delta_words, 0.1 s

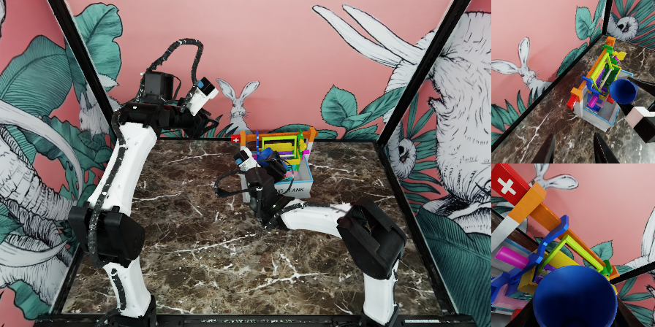R 82 668 578, 19 12 97, 64 -77 -3, 60. L -92 523 601, 64 54 55, 61 9 -79, 35. Camera 887, 1 76 64, 100 -1 0

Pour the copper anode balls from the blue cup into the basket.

R left 28 up 1 near 14 ccw 5 tipleft 9 close 17 L right 0 open 1
